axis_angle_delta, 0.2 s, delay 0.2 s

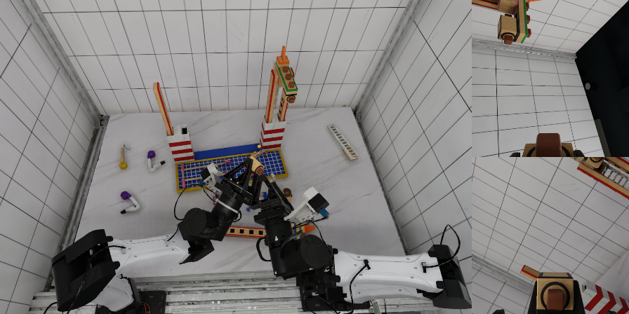R 199 -88 365, 99 12 11, 15 -45 -88, 65. L 257 -53 356, 75 -53 40, -16 45 88, 31. Camera -99 -2 933, 55 -2 -83, -4 -100 0

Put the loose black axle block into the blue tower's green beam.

right position: 1.4 0.7 -0.2; rotation: 0.25 0.20 0.95 0.9; gripper: 6.6
left position: 0.0 0.0 0.0; rotation: -0.70 0.07 0.72 0.1; gripper: 0.0
